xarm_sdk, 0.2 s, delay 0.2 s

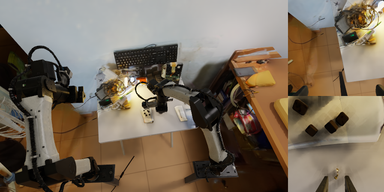R 341 -63 15, -1 -2 -100, 100 -3 -1, 24. L 275 355 301, 47 -1 -88, 1 -100 2, 94. Camera -106 37 848, 56 0 -83, -3 -100 -2
right.set_servo_cartesian([340.6, -63.3, 14.9, -179.2, 0.9, 88.6])
right.set_gripper_position(220)
left.set_servo_cartesian([274.7, 354.5, 301.1, 178.9, -27.7, 0.8])
left.set_gripper_position(850)

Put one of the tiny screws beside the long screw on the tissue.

right.set_servo_cartesian([340.7, -62.0, 11.2, -179.4, 0.5, 88.2])
right.set_gripper_position(174)
left.set_servo_cartesian([274.7, 354.5, 301.3, 178.9, -27.8, 0.9])
